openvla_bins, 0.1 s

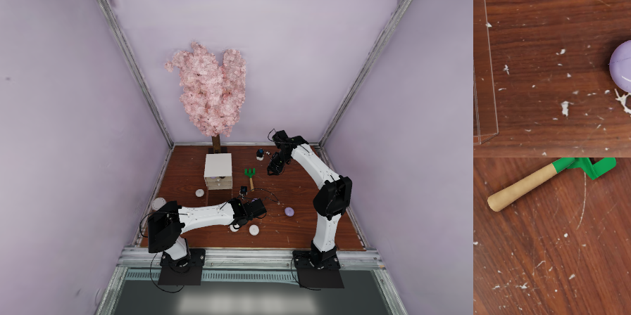R 186 64 851, -23 51 83, 43 -71 56, 54. L 27 257 796, 4 13 99, 100 8 -5, 55. Camera 876, -1 -64 -77

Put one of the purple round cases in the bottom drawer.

139 129 130 125 129 123 155 134 125 130 123 129 130 165
